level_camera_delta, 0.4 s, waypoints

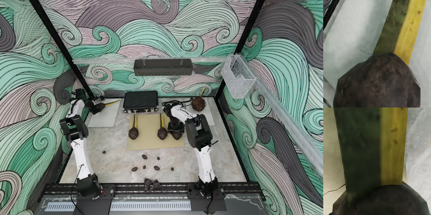R 101 834 472, 19 97 -13, 97 -21 -14, 67. L -540 821 724, 11 83 55, 56 40 -72, 91. Camera 880, -1 76 65, 100 1 0

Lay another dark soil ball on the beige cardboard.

R502507502500501500496 L502512509500498500501
